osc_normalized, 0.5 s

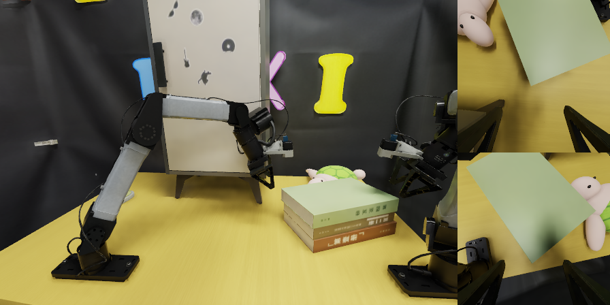R 182 -399 146, 17 55 -82, 95 -30 0, 89. L 240 -52 148, -1 -46 -89, -100 2 -1, 92. Camera -411 -2 414, 96 12 -26, 11 -99 -5

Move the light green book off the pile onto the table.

[0.003, 0.000, 0.000, 0.006, -0.004, 0.002, -0.95, 0.008, -0.116, -0.026, 0.000, 0.003, -0.065, -1.00]
